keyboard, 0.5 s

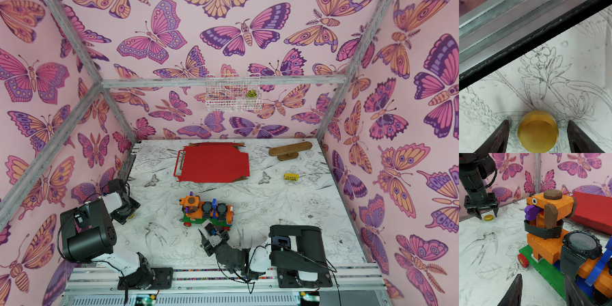R -106 791 264, -64 19 75, 76 -2 65, 43. L -488 891 367, -28 95 16, 48 -1 88, 61. Camera 906, -1 77 63, 100 1 0

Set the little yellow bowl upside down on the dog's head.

L> a1 r1 x61
